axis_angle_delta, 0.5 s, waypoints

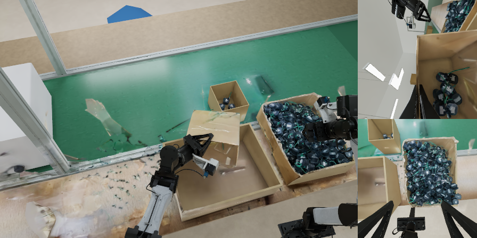R 274 -359 314, 48 -2 -88, -3 -100 0, 95. L 314 39 342, 40 -91 8, -4 -10 -99, 6. Camera -154 251 1205, 54 -12 -83, -21 -98 0

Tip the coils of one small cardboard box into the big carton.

right position: 0.0 0.0 0.0; gripper: 9.5
left position: -2.9 -2.8 -1.3; rotation: 0.04 -1.00 -0.07 30.6; gripper: 0.0
